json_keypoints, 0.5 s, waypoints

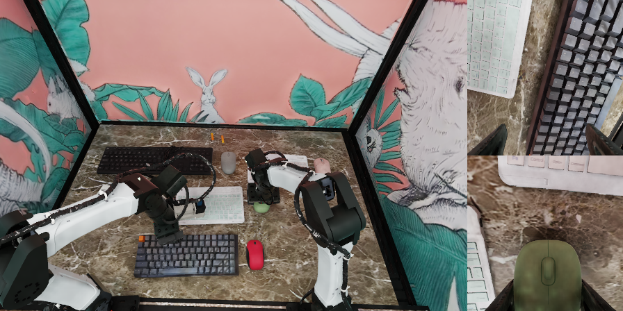R 358 -147 30, 18 -1 -98, 7 -100 2, 60. L 210 123 107, 6 -19 -98, -95 -32 1, 81. Camera -126 -44 869, 63 0 -77, 3 -100 2
{"right": {"points": [336.7, -146.6, 147.8, 355.7, -107.3, 29.0, 361.1, -187.5, 30.5]}, "left": {"points": [202.7, 145.8, 224.4, 162.0, 106.9, 107.1, 257.4, 139.4, 106.5]}}

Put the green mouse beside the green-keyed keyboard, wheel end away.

{"right": {"points": [335.0, -143.1, 137.5, 358.2, -119.7, 20.5, 361.6, -159.2, 20.0]}, "left": {"points": [202.5, 145.9, 224.6, 161.8, 107.0, 107.3, 257.1, 139.4, 106.7]}}
